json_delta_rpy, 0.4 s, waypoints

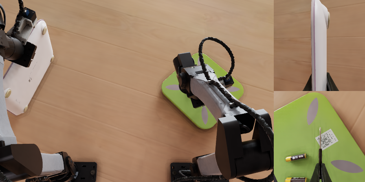R 268 -261 68, 11 -52 -85, -97 -22 0, 5. L 335 324 264, 43 10 -89, -30 -92 -25, 21. Camera -13 -12 849, 36 0 -93, 1 -100 0

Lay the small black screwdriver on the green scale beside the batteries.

{"right": {"position": {"x": -2.0, "y": 0.3, "z": -17.3}, "rotation": {"roll": 0.2, "pitch": 0.4, "yaw": 0.0}, "grip": 0.00}, "left": {"position": {"x": -0.9, "y": -6.7, "z": -1.4}, "rotation": {"roll": 4.9, "pitch": -2.3, "yaw": 2.4}, "grip": 0.00}}
